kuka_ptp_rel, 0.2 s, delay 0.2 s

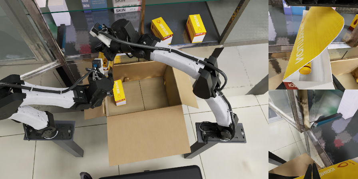R joints 61 130 128 -28 -8 -5, 294 174 261, 29 82 -49, 94 -33 0, 0. L joints -70 79 34 12 -59 -36, 246 152 168, 96 -10 -27, -7 -99 12, 55. Camera -257 23 976, 45 -1 -89, 1 -100 1

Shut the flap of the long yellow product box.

R: PTP_REL {A1 -0.80, A2 -2.88, A3 -7.99, A4 5.08, A5 -0.67, A6 -0.36}
L: GRIP(52.9)
